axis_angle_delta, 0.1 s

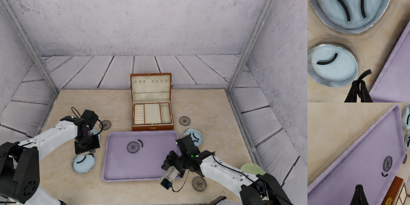R 200 -108 64, 16 62 -77, 45 64 62, 0. L 271 228 67, 3 -1 -100, 32 -95 2, 7. Camera -120 -51 869, 66 -2 -75, -1 -100 1

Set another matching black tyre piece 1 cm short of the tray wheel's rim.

right rotation: -0.44 -0.65 0.63 0.1
left position: 1.2 -3.1 0.2; rotation: 0.08 0.28 -0.96 7.1; gripper: 0.3
